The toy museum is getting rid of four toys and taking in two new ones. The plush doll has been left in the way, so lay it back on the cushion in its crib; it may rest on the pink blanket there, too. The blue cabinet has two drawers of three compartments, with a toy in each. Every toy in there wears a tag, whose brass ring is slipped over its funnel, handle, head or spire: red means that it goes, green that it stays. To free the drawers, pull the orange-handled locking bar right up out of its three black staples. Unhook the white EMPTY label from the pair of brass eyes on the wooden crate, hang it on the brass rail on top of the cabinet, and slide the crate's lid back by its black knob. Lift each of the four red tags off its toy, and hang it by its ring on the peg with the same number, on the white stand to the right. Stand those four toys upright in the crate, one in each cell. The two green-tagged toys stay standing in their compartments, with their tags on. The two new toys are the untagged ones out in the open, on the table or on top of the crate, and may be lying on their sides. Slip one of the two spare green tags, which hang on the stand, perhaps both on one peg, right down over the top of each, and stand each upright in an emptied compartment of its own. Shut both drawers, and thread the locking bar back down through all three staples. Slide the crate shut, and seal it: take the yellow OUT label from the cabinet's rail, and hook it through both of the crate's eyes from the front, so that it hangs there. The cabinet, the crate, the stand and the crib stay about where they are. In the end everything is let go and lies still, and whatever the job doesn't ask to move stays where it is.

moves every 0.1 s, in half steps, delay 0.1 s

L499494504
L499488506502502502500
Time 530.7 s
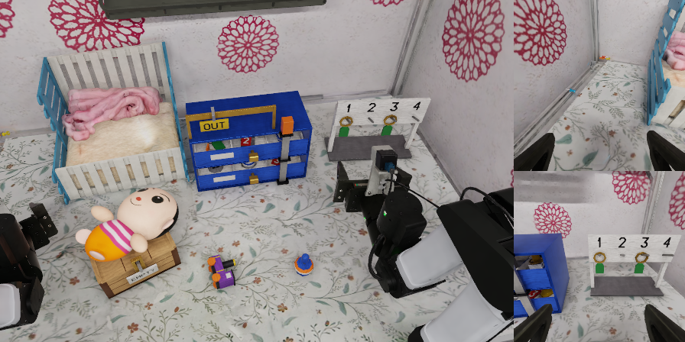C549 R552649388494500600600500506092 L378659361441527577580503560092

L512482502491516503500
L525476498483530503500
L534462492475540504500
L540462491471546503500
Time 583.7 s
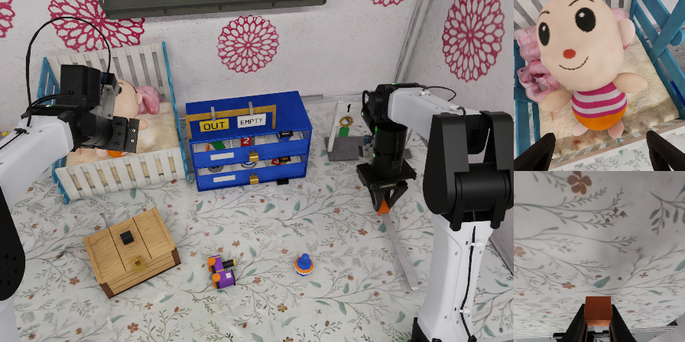C549 R565676379509597478598495519022 L420651409491573568599514498091

R495514469481500505490
R496510467481500505490
R496508467481500505490
R496508467479500504490
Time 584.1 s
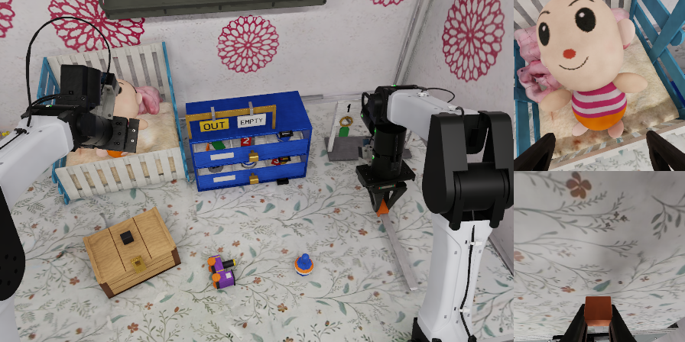C549 R565677379509597478598495519022 L420651409491573568599514498091

R496508465479500504490
R496504467481500505490
R499498471485500503490
R500494480489500502490
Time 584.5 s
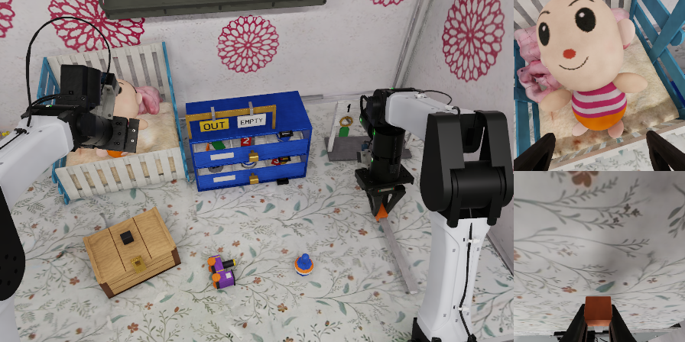C549 R565678377507596473598498519022 L420651409491573568599514498091

R500496486494500501490
R499498494
hold
hold
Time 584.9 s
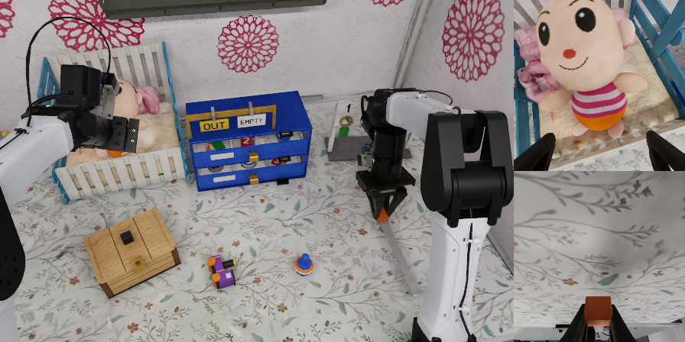C549 R565678375506595470598500519022 L420651409491573568599514498091

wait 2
R499512504
R497522504
R497530506502500498490
R497524508
R498522514
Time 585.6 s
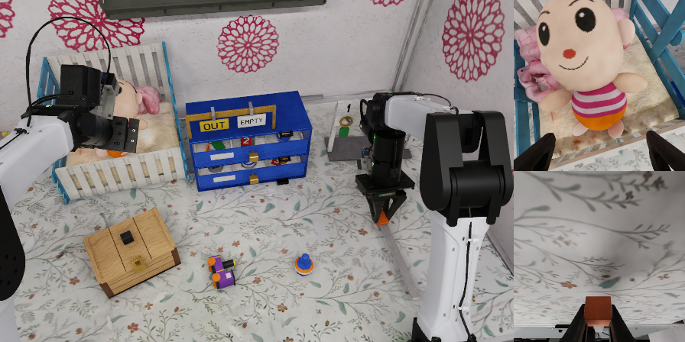C549 R565680374506594468598500519022 L420651409491573568599514498091

R497518516507500497490
R498520514
R498524510
R499524508
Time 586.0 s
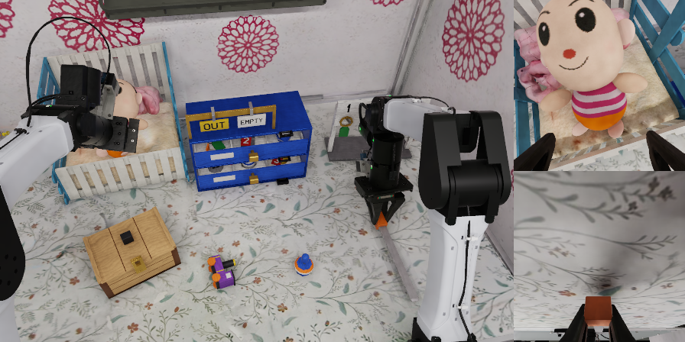C549 R565682374506595468598500519022 L420651409491573568599514498091

R498520510
R498514512
R498510512
R498508512
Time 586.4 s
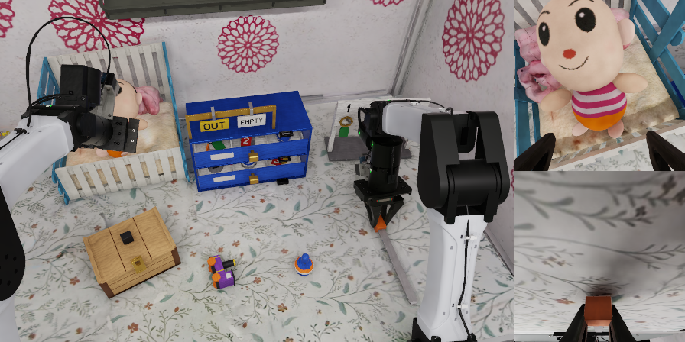C549 R565684374506595468598500519022 L420651409491573568599514498091

R498506510
R498506510
R499506508
R499504506
